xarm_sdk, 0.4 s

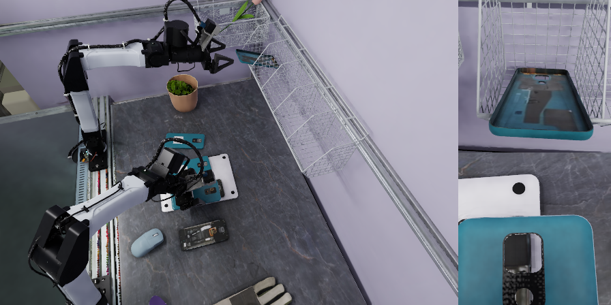R 365 -44 97, 60 4 -80, -6 -99 -10, 76. L 558 339 333, 98 3 -21, 4 -100 3, 93. Camera 352 -465 929, 15 55 -82, 97 -26 0
right.set_servo_cartesian([365.2, -44.4, 96.7, -173.0, -36.6, -7.6])
right.set_gripper_position(691)
left.set_servo_cartesian([558.0, 338.6, 332.8, 172.8, -77.7, 9.3])
left.set_gripper_position(845)

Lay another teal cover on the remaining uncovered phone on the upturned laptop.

right.set_servo_cartesian([359.7, -53.4, 72.8, -178.2, -35.6, -5.2])
right.set_gripper_position(569)
left.set_servo_cartesian([558.5, 336.0, 332.7, 179.4, -78.2, 1.4])
left.set_gripper_position(850)
